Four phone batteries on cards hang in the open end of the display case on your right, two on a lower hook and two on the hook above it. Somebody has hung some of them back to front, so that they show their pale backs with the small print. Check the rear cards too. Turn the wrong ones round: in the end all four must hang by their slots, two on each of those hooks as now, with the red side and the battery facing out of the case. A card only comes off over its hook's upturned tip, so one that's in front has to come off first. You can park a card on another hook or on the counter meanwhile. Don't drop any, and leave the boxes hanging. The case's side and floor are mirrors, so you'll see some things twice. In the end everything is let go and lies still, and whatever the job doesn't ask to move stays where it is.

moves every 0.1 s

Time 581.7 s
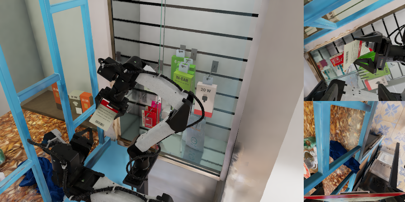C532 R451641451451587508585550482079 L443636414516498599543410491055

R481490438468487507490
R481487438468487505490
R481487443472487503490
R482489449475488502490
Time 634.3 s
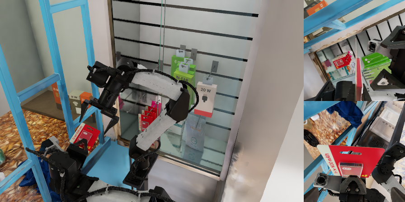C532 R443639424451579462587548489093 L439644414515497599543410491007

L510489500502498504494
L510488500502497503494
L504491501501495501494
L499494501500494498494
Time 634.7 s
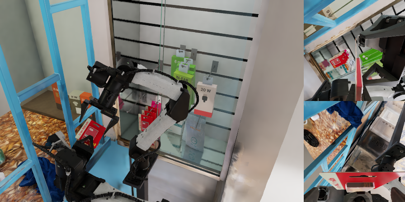C532 R443639424451579462587548489093 L445640414518496598549414487007

L496495501499494497494
L496495501499494497494
L496494501499494498494
L498493501500495499494
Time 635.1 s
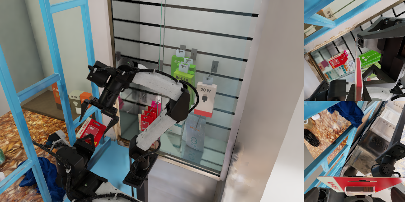C532 R443638424451578462586549489093 L446638414516496599547413489007

L499491500500496499494
R499503500 L499490500500496500494
R499503500 L499490500501496501494
R499503500 L499491500501497502494
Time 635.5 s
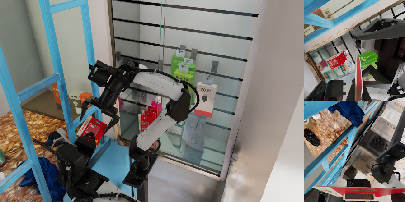C532 R444638424450578462586549489093 L447636414516496599547413489007

R499503501 L496498500500496501494
R499503501 L494501501500496499494
R499503500 L494501501500496499494
R500503500 L494501501500496499494
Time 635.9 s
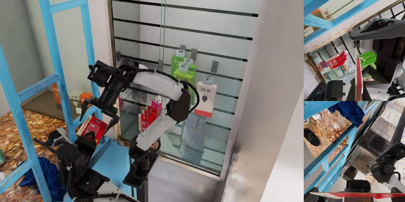C532 R444638424450578462586549489093 L447635414515496599548413489007

R500503500 L495501501500497499494
R500503500 L496501501
R500502500 L498501500
hold
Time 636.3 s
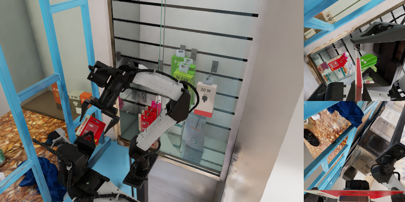C532 R443638424451578462587549489093 L446635414513496599548413490007

hold
hold
hold
R500500500500500500477
R500500500500500500477
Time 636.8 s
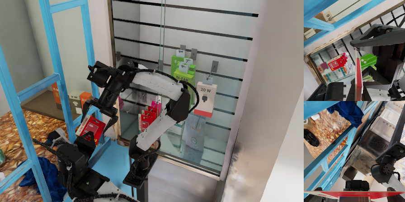C532 R443638424451578462587549489081 L446635414513496599548413490007

R500500500500500500488
R500500500500500500492
R500501500500500500492
R500500500500500500492
L500501500500500500540
L500501500500500500540
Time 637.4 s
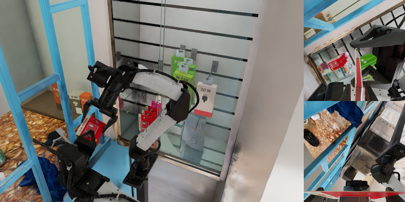C532 R443639424451578462587549489079 L446635414513495599548413490032

L500501500500500500534
L500501501499500500509
hold
hold
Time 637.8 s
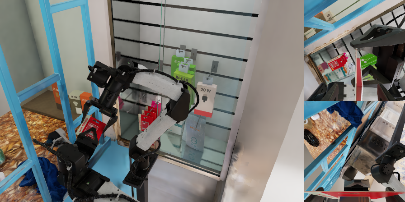C532 R443639424451578462587549489079 L446636414513496599548413490053

hold
hold
R505503512507502500490 L498499500
R510507524513504499490 L497499500500500499500
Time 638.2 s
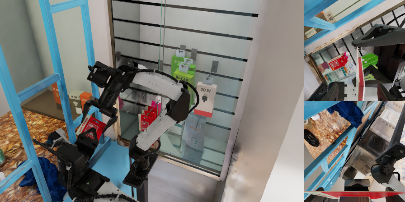C532 R443639425451579463587549489079 L446636414513496599548413490053

R513509537519507499490 L496498500
R517509544523508498490 L496499500499502498500
R521510551527509496490 L496498499
R524510556530510495490 L498498499500503499500
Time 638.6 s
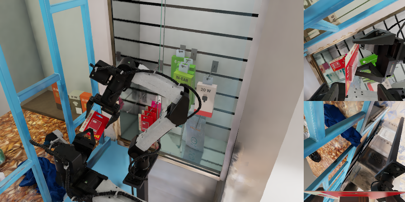C532 R445642438449585483586549488079 L443637414511498599545411493053

R527509559531511493490 L502496498500505500500
R529509560531511491490 L503496498500505500500
R533508558531511487490 L502498499500505499500
R535506557530511484490 L503497499500505499500
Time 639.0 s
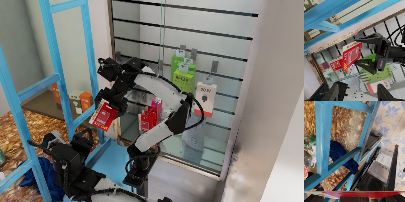C532 R451643456453587514586549488079 L442637414512498599544410493053

R538502554528511481490 L504497499500505500500
R542498553527512479490 L504497498500504500500
R546494549525512477490 L504497498500504501500
R548490546524513475490 L504497498501504501500
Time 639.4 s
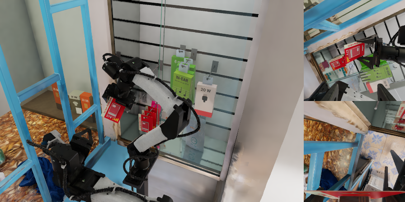C532 R462642472471587541591538484079 L442637414513498599543410493053

R550485542521513472490 L505496499501504501500
R551480540520514471490 L504497499501503501500
R552474537518515471490 L503499499
R554468533517516471490 L501501500
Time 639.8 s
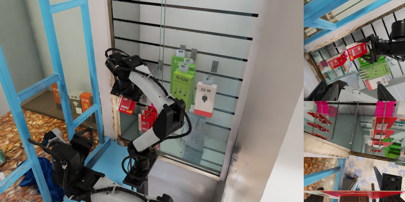C532 R473640483495584554594521475079 L443636414516497599544411491053

R549466528516515474490
R544467524514513476490 L499502500
R532474518510509482490 L499502500
R522478516508505487490 L499502500
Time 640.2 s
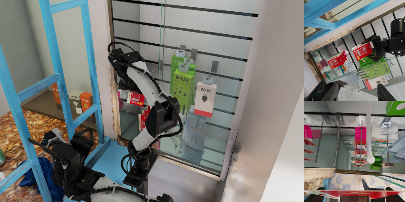C532 R485634491520577561593505463079 L444636414516497599544411490053

R517483512506504492490 L498503500
R516485511506504495490 L498502500
R513485508506504496490 L499503501
R508486506506502497490 L499503501
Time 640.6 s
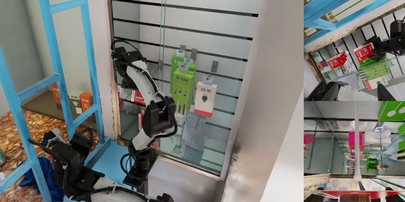C532 R488633493525576560592501460079 L443636413516497599544411491053

R504487505506501497490 L499502501
R504487505506501498490
R505487504505501498490
R505487504505501498490
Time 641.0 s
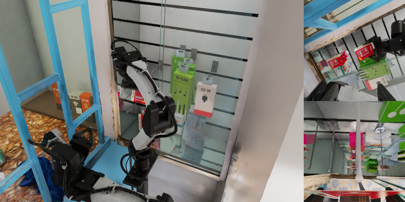C532 R488633493525575561592502461079 L443636414516497599543410491053

R505488503505501498490
R504492503504502498490
R504496502502501498490
R502497501
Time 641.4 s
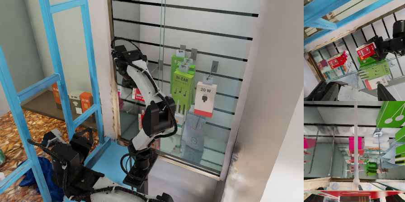C532 R489631494527572564592501460079 L443636414516497599543410491053

hold
hold
hold
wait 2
R499501503500499501490
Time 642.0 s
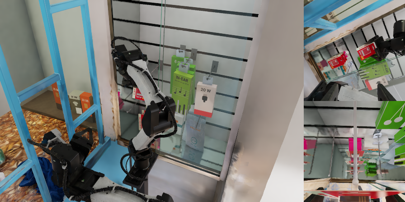C532 R489630494527572564592501460079 L443636414516497599544411491053

R498501506501498502490
R499501506500499502490
R498503504
R496505501
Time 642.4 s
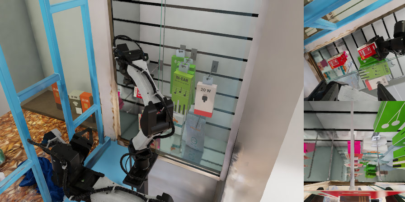C532 R491629495529571565591501459079 L443636414516497599544411491053

R495505500498498502490
R496505501
R496505501
R496505501
R496505501
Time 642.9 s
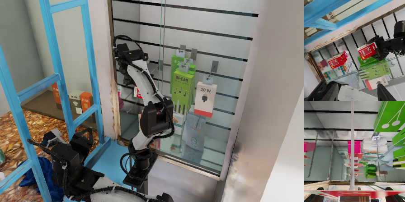C532 R491629495528571565591501459079 L443636414516497599544411491053

R495505502
R495504503
R496504503
R497503504499498501490
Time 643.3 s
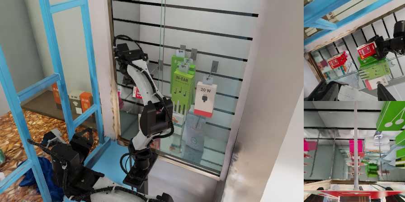C532 R490629496526572564592503460079 L443636414516497599544411491053

R500502504
R501502503
R502502503501500499490
R503502502501502498490
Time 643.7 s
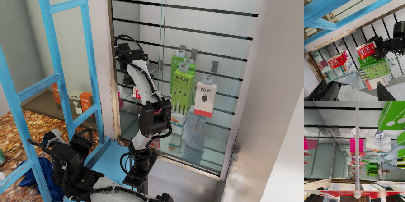C532 R490630496525573564592503461079 L443636414516497599544411491053

R503501501
R503500501
R503500501
R503500501
R503500501
R503500501
R504500500
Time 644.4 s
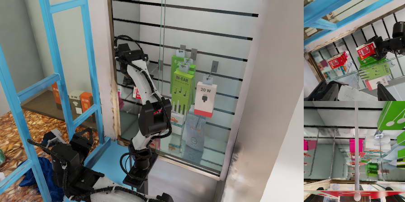C532 R490631497526573563592502460079 L443636414515497599544411491053

R503499500
R502499500
R501498500
R501498500
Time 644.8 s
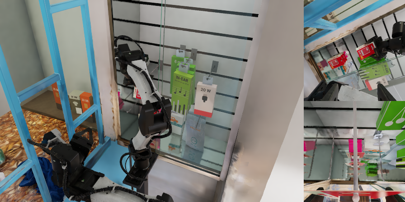C532 R490631497527573563591502459079 L443636414515497599544411491053

R501498500
R501498500
R501499500
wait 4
R500500502501499500490
R499501504501498501490
R500502505
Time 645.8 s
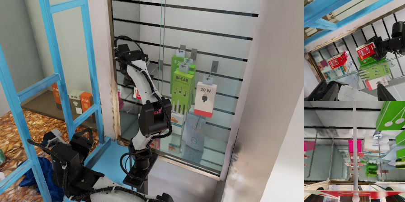C532 R491631497528572563591501459079 L443636414515497599544411491053

R498504506
R499503508502498501490
R500502509503499500490
R501500511506499500490
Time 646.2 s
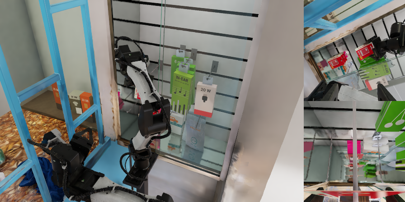C532 R491632498529572564591500459079 L443636414515497599544411491053

R501498514509499499490
R503497518512500496490
R506494521515500494490
R507492522517500494490
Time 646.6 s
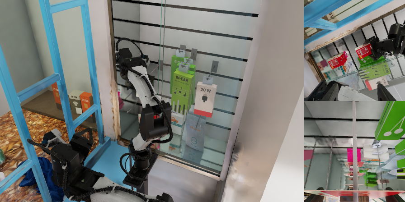C532 R493632502533563570591499458079 L443636414515497599544411491053

R505493520516498494490
R502493516517496495490
R500494517516495496490
R499498516510495498490
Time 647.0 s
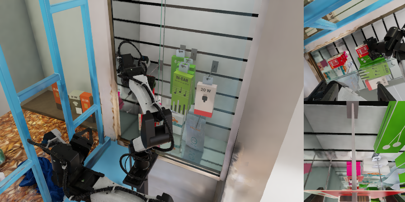C532 R495632507537549579591500458079 L443636414515497599544411491053

R498500515505494500490
R499502511501495501490
R498506507499496502490
R494506506498494502490
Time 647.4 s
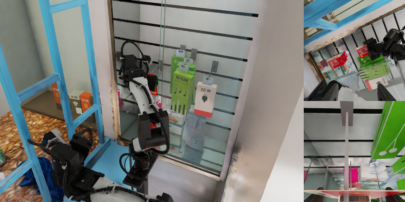C532 R498631509541545579589499455079 L443636414515497599544411491053

R492506505498493503490
R491505504498493503490
R490505504498493503490
R490505504499493503490
